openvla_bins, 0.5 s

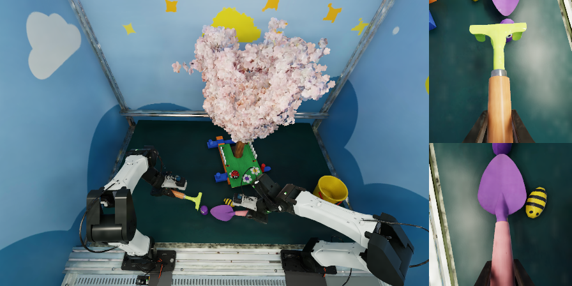R 138 287 790, -44 52 73, 21 -73 65, 22. L -173 211 818, 49 63 60, -19 75 -64, 22. Camera 870, 1 -64 -77

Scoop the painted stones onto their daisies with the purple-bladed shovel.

126 132 132 129 131 124 0 129 131 133 129 129 128 0
